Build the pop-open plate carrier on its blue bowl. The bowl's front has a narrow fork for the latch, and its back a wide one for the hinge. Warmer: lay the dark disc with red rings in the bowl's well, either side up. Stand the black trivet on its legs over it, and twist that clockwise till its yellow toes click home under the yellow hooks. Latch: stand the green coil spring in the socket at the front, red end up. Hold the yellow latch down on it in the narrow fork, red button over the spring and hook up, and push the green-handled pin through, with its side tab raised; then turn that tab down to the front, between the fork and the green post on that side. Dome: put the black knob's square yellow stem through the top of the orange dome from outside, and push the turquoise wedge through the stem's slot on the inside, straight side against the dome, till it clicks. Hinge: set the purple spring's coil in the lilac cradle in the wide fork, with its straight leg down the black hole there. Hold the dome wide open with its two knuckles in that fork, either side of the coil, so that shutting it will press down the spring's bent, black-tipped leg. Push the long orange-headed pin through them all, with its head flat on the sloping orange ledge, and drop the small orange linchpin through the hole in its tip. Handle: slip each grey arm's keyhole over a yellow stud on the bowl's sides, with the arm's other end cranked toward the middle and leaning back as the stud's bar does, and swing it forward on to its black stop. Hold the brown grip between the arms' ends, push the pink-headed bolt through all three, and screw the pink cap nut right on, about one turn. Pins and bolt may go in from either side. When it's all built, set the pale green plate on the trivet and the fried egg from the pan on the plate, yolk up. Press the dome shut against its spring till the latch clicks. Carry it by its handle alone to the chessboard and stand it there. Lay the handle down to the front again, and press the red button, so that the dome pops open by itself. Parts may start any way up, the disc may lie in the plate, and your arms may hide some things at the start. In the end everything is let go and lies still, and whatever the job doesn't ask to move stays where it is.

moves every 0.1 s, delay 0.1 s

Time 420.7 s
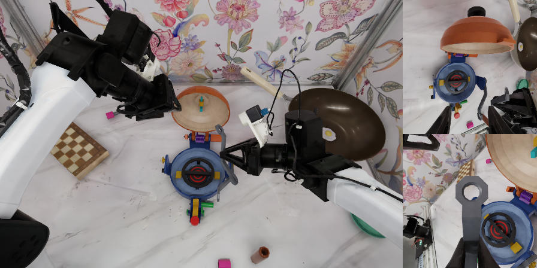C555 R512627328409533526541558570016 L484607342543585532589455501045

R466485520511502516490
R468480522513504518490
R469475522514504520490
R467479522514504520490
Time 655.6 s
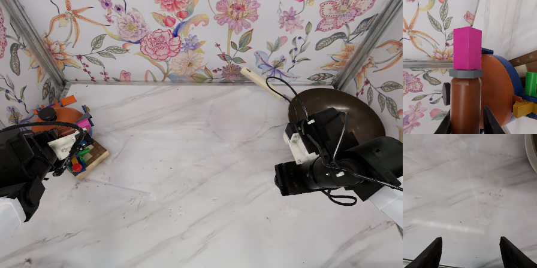C555 R556632312493594533598500520070 L406635344484542590528589464033

L503510492495501499500
L503510492496501499500
L503509493496501499500
L502508495497500499500
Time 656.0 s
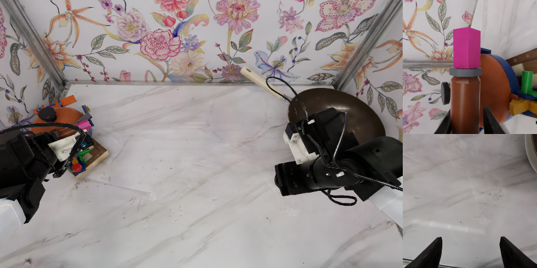C555 R556632312493594533598500520070 L406635342484543589528588462033

L501506497
L501505498
L501504499
L500503499
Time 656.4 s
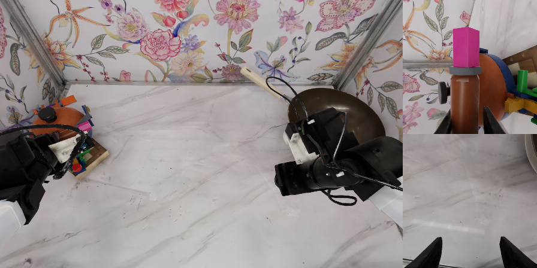C555 R556632312493594533598500520070 L406636342485544588528588461033

L500503499
L500503499
L500502500
L500502500
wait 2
L501504499
L501506498
L501508497
L501508498
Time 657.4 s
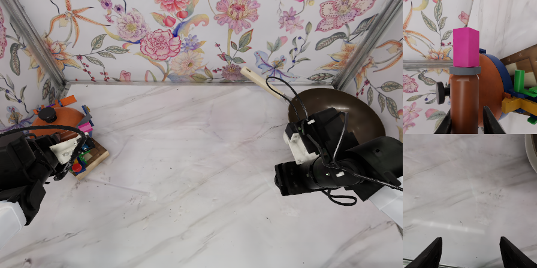C555 R556632312493594533598500520070 L407637341485544588529587461033

L501507498
L500506498
L499502496498499500513
L498498494498499500513
